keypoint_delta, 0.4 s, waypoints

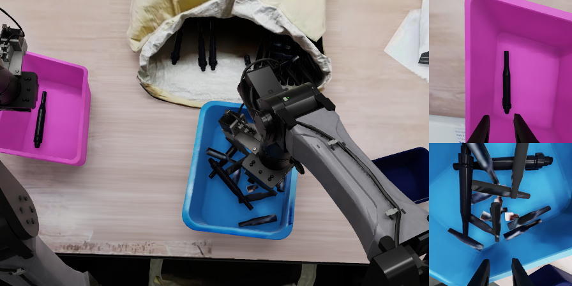R 104 710 231, 2 100 1, 65 -2 76, 26. L -378 698 368, -14 96 23, 99 14 2, 29. Camera 812, 0 93 37, 100 0 0

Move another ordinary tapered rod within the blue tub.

R498506515481494478486505486 L500500500504501500496499500
